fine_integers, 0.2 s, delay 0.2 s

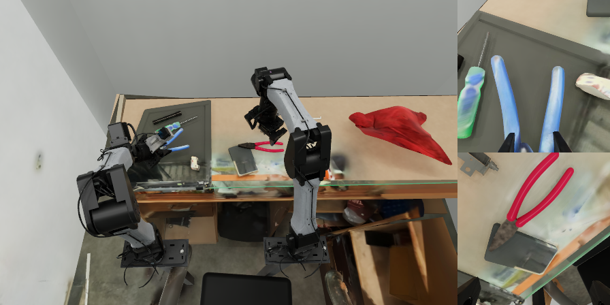R 364 -134 136, -9 1 -100, -77 -64 7, 94. L 345 210 83, 53 -57 -63, -82 -53 -21, 32. Camera -159 13 937, 49 -3 -87, -2 -100 2
36365,-13449,13563,28077,-13234,-1377,9390,34469,21035,8300,22543,-13838,12078,3178

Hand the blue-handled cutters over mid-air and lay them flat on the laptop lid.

37256,-13838,15127,28410,-13314,-360,9460,33231,25173,4034,20876,-13243,11530,0
